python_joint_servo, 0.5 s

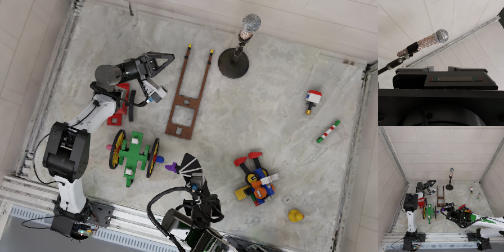R joints 72 76 58 -51 44 43, 196 -76 182, 74 4 -67, -26 94 -23, 4. L joints -5 126 78 67 55 102, 531 117 258, 46 -87 19, -48 -6 87, 20. Camera 236 -15 1139, 13 3 -99, 24 -97 0
right.servo_j([1.258, 1.323, 1.006, -0.892, 0.763, 0.750])
right.gripper.move(0.004)
left.servo_j([-0.086, 2.196, 1.358, 1.166, 0.956, 1.778])
left.gripper.move(0.020)

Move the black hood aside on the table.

right.servo_j([1.494, 1.543, 0.541, -0.202, 1.154, 0.594])
right.gripper.move(0.000)
left.servo_j([-0.086, 2.192, 1.357, 1.168, 0.959, 1.778])
